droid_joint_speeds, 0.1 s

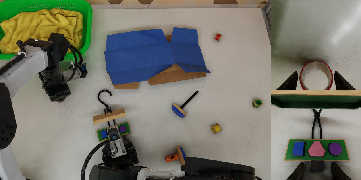R joints 81 110 47 3 48 50, 182 42 14, 79 22 -58, 28 -96 1, 47. L joints -12 117 85 -64 -7 48, 351 255 30, -9 15 -98, -87 -50 0, 65. Camera 14 -27 834, 40 1 -92, 0 -100 -1

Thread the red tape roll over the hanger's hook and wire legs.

[0.00, 0.00, 0.00, 0.00, 0.00, 0.00, 0.55, 0.00, 0.00, 0.00, 0.00, 0.00, 0.00, 0.35]
